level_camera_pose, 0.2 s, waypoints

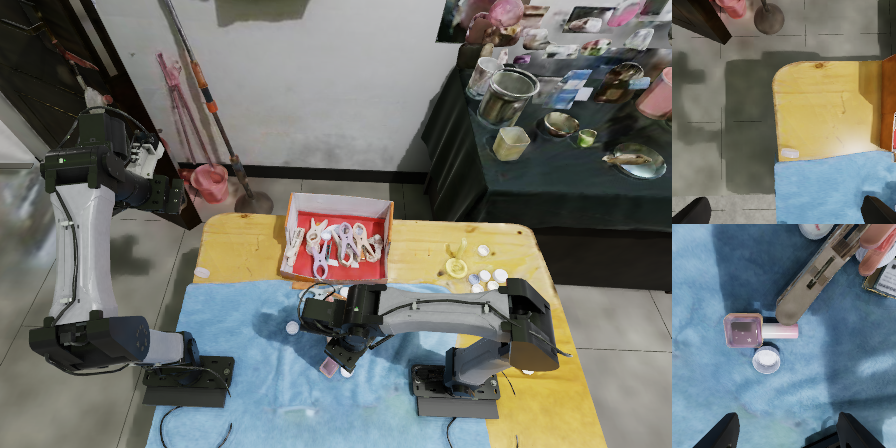R 52 809 215, -2 100 5, 62 -3 79, 62. L -349 611 460, 3 89 45, 100 -1 -6, 92. Camera 923, 2 83 55, 100 -3 0
R513702304498600505562497579062 L413653365503589545600499494092

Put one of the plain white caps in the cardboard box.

R513709299500600501562499579061
